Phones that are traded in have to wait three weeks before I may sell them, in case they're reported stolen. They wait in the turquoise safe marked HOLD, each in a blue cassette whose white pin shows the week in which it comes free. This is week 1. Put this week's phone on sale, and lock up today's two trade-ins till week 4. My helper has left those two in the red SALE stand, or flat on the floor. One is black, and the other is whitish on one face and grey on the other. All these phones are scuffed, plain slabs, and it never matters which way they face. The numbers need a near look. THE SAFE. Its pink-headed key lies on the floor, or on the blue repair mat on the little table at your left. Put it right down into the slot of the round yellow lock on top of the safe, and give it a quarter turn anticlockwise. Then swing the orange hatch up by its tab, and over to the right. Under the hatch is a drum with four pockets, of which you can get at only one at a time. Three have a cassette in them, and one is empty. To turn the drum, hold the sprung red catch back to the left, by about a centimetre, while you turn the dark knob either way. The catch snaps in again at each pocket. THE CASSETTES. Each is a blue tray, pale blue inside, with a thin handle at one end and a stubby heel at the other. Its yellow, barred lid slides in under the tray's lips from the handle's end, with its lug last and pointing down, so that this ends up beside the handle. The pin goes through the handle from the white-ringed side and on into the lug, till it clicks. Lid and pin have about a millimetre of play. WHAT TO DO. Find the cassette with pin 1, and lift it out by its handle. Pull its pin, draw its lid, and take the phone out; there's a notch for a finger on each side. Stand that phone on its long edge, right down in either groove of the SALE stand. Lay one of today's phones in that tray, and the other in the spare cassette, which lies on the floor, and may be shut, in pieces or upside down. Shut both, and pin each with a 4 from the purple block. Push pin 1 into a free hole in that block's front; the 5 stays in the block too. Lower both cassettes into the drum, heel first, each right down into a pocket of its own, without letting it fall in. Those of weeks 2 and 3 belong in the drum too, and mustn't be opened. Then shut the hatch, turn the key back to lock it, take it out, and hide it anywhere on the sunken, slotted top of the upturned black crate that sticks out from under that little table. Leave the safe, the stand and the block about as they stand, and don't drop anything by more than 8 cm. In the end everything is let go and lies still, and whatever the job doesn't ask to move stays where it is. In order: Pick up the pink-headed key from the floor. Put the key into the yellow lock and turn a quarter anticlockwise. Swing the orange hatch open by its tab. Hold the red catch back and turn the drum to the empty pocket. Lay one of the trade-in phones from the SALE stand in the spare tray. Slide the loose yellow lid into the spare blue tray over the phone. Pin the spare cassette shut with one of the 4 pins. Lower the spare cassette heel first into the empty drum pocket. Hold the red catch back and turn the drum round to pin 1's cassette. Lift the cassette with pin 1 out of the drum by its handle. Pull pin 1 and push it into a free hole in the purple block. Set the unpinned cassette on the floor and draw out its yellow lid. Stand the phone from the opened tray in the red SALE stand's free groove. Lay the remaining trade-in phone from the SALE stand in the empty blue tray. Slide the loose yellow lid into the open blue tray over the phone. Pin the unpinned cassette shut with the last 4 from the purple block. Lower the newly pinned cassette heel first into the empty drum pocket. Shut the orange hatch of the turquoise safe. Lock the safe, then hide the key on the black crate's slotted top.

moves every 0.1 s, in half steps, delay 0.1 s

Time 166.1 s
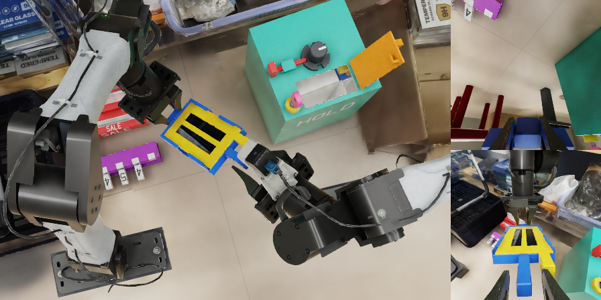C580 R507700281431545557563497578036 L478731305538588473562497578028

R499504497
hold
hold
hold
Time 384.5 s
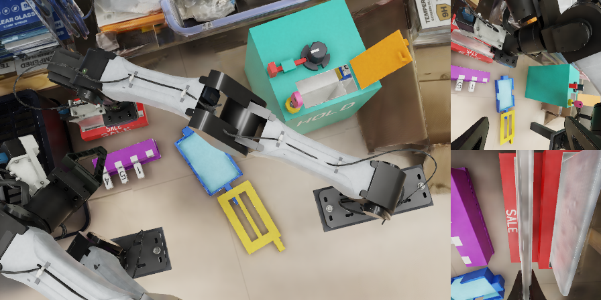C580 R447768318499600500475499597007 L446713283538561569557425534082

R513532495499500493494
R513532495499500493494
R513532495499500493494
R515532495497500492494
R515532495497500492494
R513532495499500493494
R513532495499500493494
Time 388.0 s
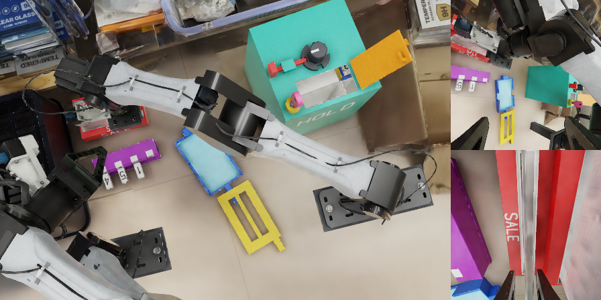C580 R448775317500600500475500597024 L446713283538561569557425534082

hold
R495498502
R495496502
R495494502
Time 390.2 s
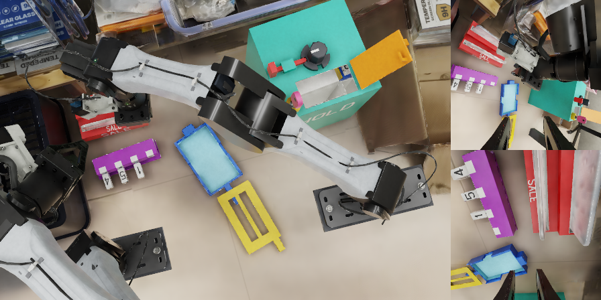C580 R458758313502599488489513599024 L439715288531569565552430549038

R538412496480534511500 L478528532469464496489
R529422497482528512500 L486524524474466496495
R533418499482532512500 L494540526469460496500
R544418493478534510500 L498552536468456498500
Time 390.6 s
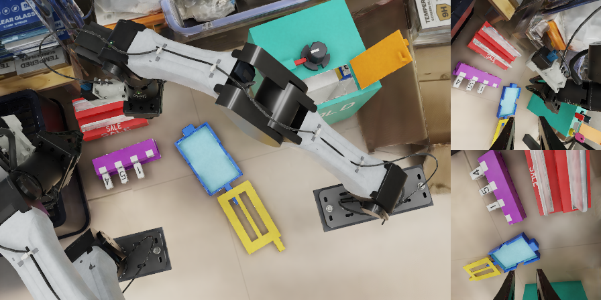C580 R464749312497598479503521598024 L437717294525575561545435561027

R538430492482528508500 L501552524471460497500
R539424495481532509500 L500570515463452495500
R548420490476534510500 L500572526465450501500
R543432490480528507500 L498562521471458501500
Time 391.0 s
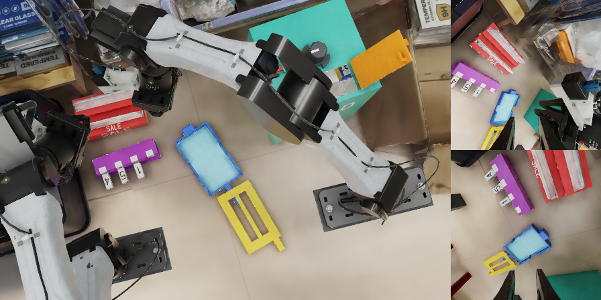C580 R469741311491595470517531594024 L440722302518581556536442573027

R542424492479530509500 L495566517469454502500
R547422487477534508500 L495566528470452505500
R544434488480528507500 L497556523474460506500
R543426490481530509500 L492546534479458509500
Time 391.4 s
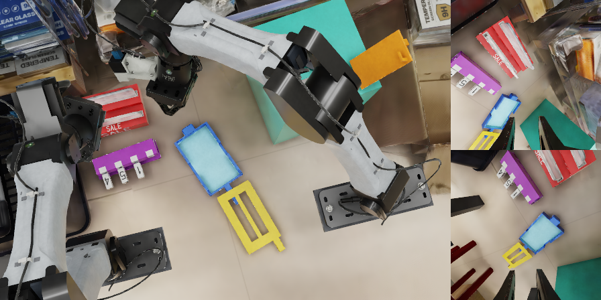C580 R476732310485591462530541586024 L443733306511589544523455586027

R550424484477532508500 L493536553482456512500
R545434486480528507500 L493526549486462512500
R544430488479530509500 L494532545485460511500
R550428484477534508500 L495536554484456513500
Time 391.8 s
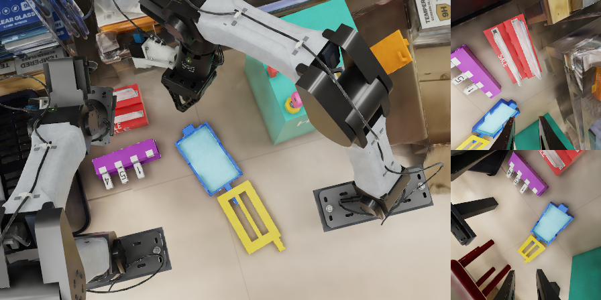C580 R483723309477587457541549577024 L444741312502594533510467594027

R545438486480528507500 L495532548486464512500
R544432488479530509500 L496536546486462512500
R548430483477530508500 L497538549485460511500
R544442484480526507500 L500534541486466512500
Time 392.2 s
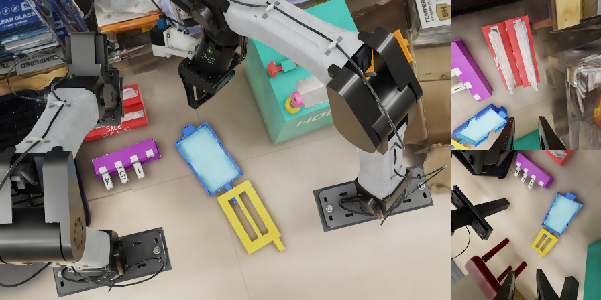C580 R490715307469582452551557564024 L445747320495597524496476597027

R524458490490518509500 L499534534486468512500
R513476490493510506500 L497532529486472512500
R510488491495506502500 L498532532489474511500
R511488494 L498528521490480509500
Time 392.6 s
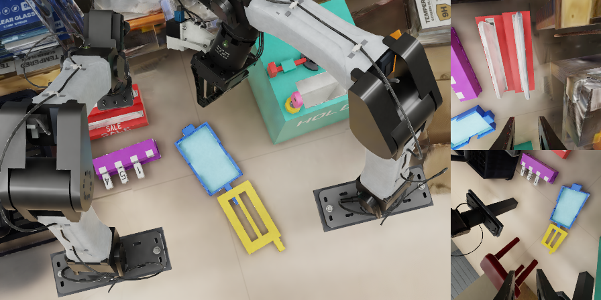C580 R493710307464579450555561556024 L447753326491598515483483597027

R511490494 L495524511494484510500
R511490494 L493522506494490508500
R509490495 L495522502496494509500
R505490498 L494522504496496509500
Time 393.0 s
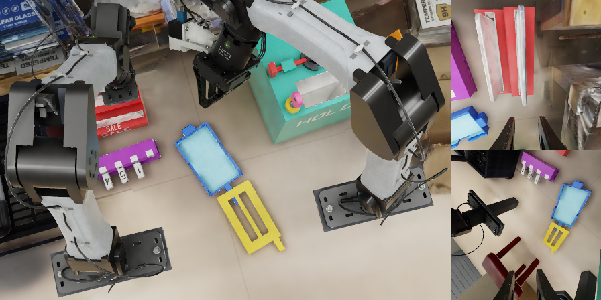C580 R493709306463578449556562555024 L447757328489599511477487596027

R503494499 L494522504496496509500
L495520507497496507500
L495518507499496508500
L495512507501498509500
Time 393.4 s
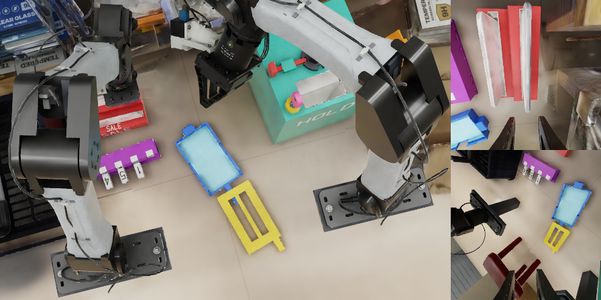C580 R494708306462578450556563554024 L447760328489599508476490596027

L495508507501498509500
L493506506501498509500
L494506504499498508500
L494504504500498506500
L495504507501498507500
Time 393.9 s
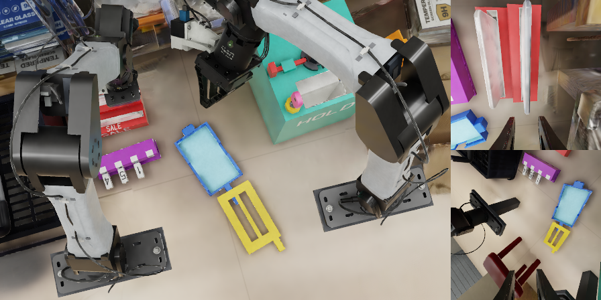C580 R494708306462578450556563554024 L447761328488599508475490596027

L495504502500498506500
L497502503
hold
hold
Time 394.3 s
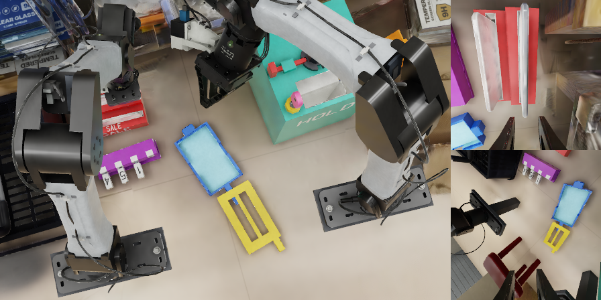C580 R494708306462578450556563554024 L447761329486599508475489596027

hold
hold
hold
L499514497
L499526497497502501500
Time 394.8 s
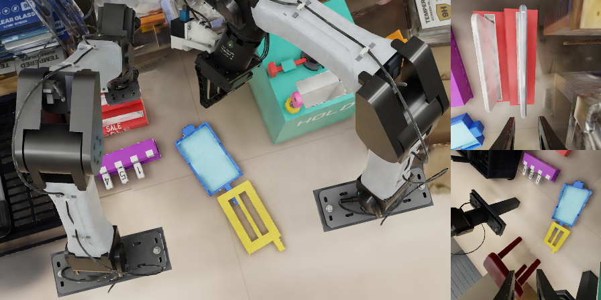C580 R494708306462578450556563554024 L446761329485599508474489596027

L499534497
L498532495
L499520497
L500518496
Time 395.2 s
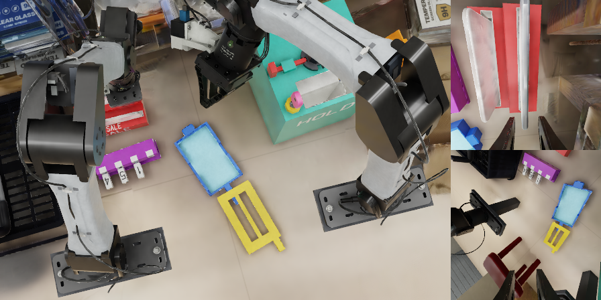C580 R494708306462578450556563554024 L446766329485599507474489596027

L498518495497500501500
L499520493
L499520493
L499518497
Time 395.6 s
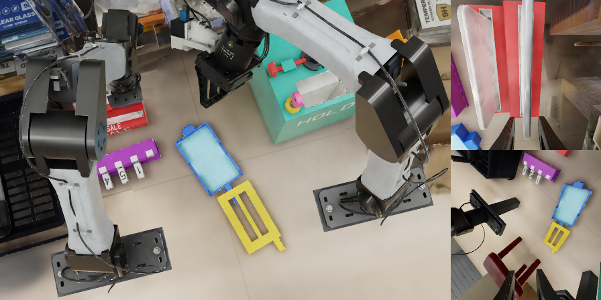C580 R494708306462578450556563554024 L446769328485599506475490596027

L499518497
L500514494
L500508494
L500504496
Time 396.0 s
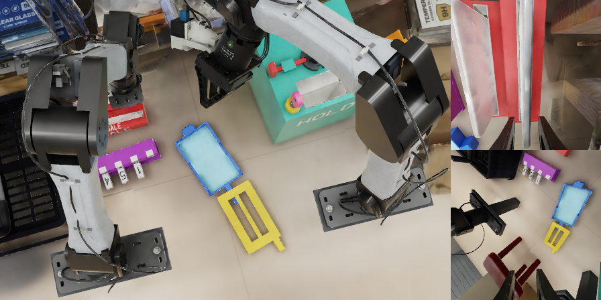C580 R494708306462578450556563554024 L446771329485599506475490596027

L500504496
L498504495
L498504495
L499504493
L499504493
L499504493
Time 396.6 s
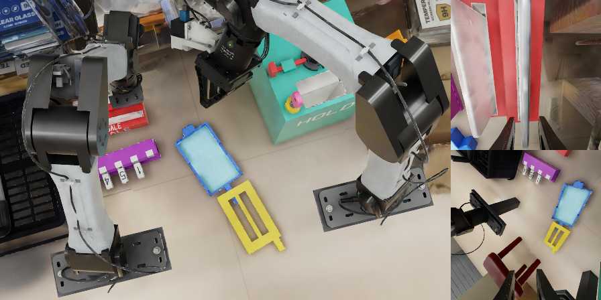C580 R494708306462578450556563554024 L446771329485599507475489596027

L499504491
L499502493
L499502493
L500502496
L500502496
hold
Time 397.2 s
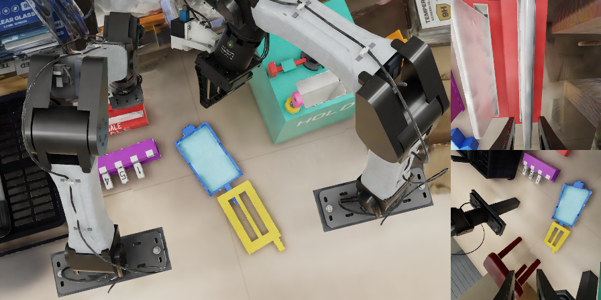C580 R494708306462578450556563554024 L446771329484599506475490596027

hold
hold
L502498496500500500474
L504498495501502498474
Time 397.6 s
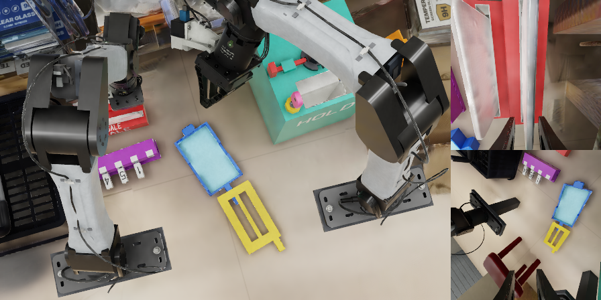C580 R494708306462578450556563554024 L446771328484599506475490596018

L504498495501502498493
L503498499501502498495
L503498499501502498495
L503498499501502498495
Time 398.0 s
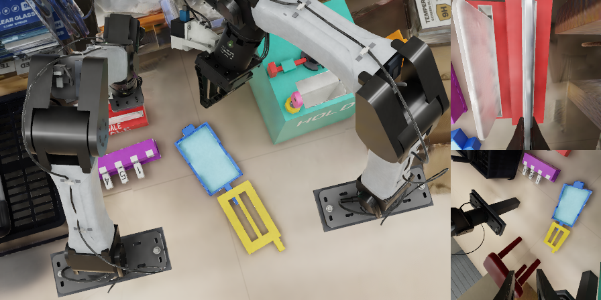C580 R494708306462578450556563554024 L446771328484599505475491596007

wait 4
R493514491502498501540 L503492499
R489526480502498501540 L503486499
R481540468500498500540 L504478502
R476544460498498499527 L504470502
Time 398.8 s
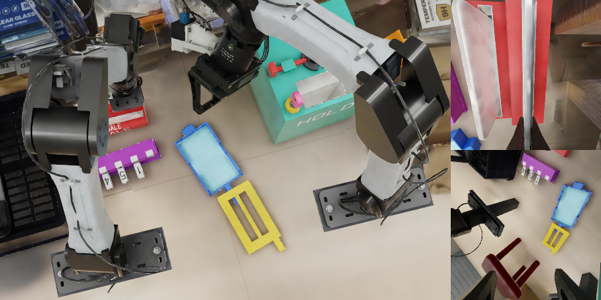C580 R493711305462578450555563555069 L446771328484599505475491596007

R481528468498500499515 L504458502
R489512480 L504446502
R493500491 L504424495
R492498492 L506412492507502499495
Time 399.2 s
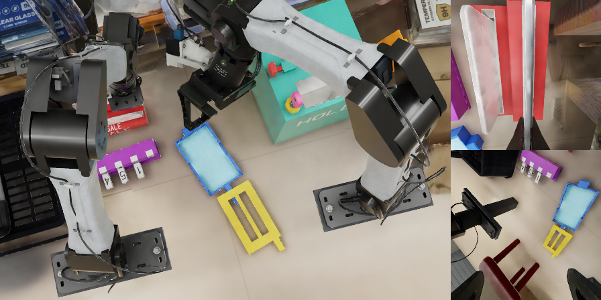C580 R491716302463578449555562555089 L446769327484599505475491596007

R492496492 L505404478516510498495
R492496492 L504406469524518499495
R494498493 L504416474524520499495
R498498495 L505416478528526501495
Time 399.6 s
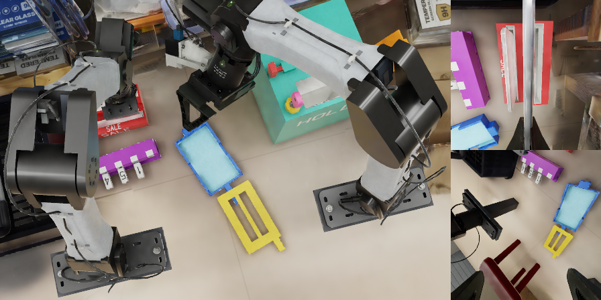C580 R491716301463578450556562555089 L446757320484598509478487597007

L504414474530528502495
L503418471530528502495
L504416474532530502495
L506416470532532502495
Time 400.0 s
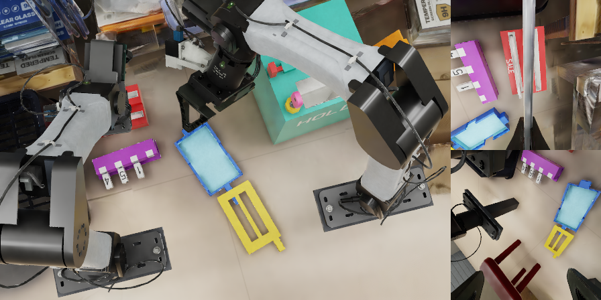C580 R491716301462578450556562555089 L446746313485596524489475596007

L506424470530530502495
L518424468530534500495
L527428457527536498495
L525442465522532498495
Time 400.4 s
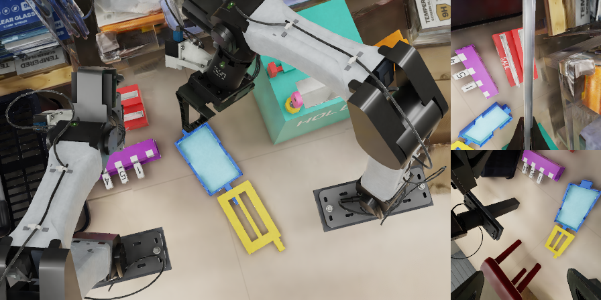C580 R491716301462578449556563555089 L446735307489591540502460592007

L540446471523534497495
L555450467524538495495
L548460473520532493495
L559462479521530491495
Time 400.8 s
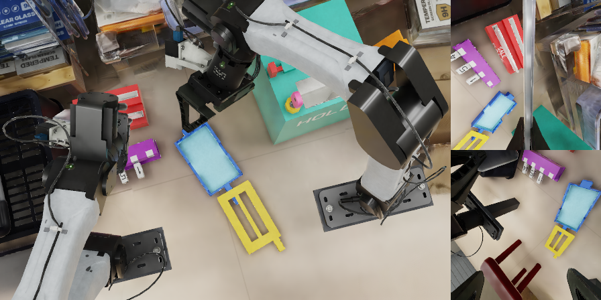C580 R491716301462578449556563555089 L452728301497586551515450585007

L571470475519532491495
L568474472517530490495
L569474475517526485495
L575478475515524485495
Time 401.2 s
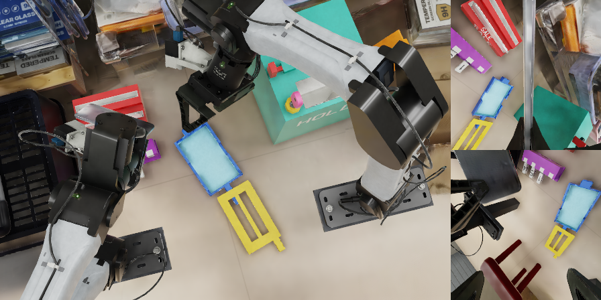C580 R491716301462578449556563555089 L462724297510580559527441576007

L579480477515524485495
L578478480518522484495
L574476483518520484495
L570476484517518485495
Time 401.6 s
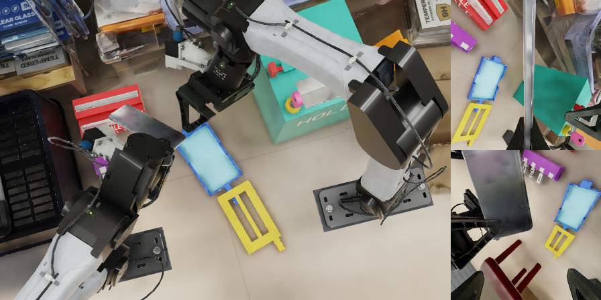C580 R491716301462578449556563555089 L476723292526576560535435567007

L545478491514510488495
L536480496513506490495
L532482496513506490495
L535480495511508489495
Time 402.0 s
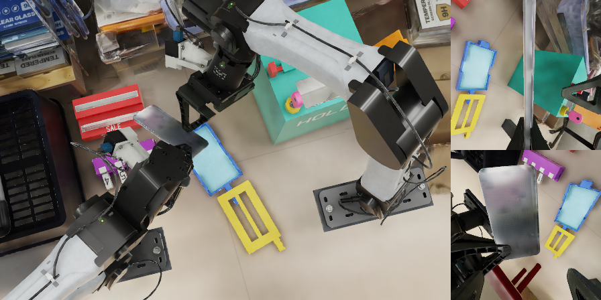C580 R491716301462578449556563555089 L485722289535571561538429560007

L528482494510508491495
L525482497509506493495
L522482498508506492495
L520482500508504492495
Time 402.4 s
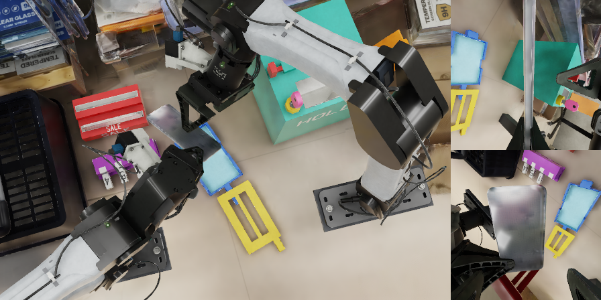C580 R491716301462578449556563555089 L490721288541567562538426555007

L520484500507504494495
L520486498507506494495
L518484499507504494495
L511484500507502494495
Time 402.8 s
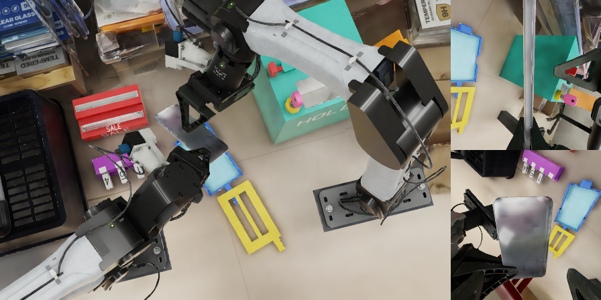C580 R491716301462578449556563555089 L493721287543566562539425553007

L506484502506500496495
L505486504506500496495
L505484504506500496495
L505484504504500495495
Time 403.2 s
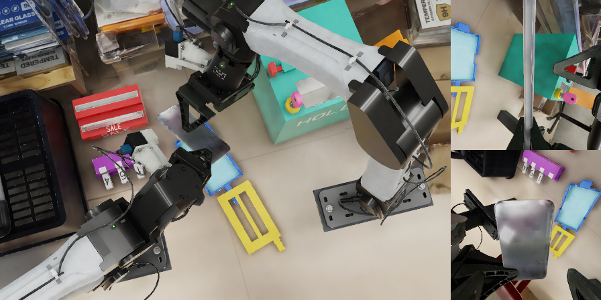C580 R491716301462578449555563555089 L493721287544565562539424552007

L505484504504500495495
L504486502
L504488502
L504492502
L503492503
L501492503
L502494501
L502494501
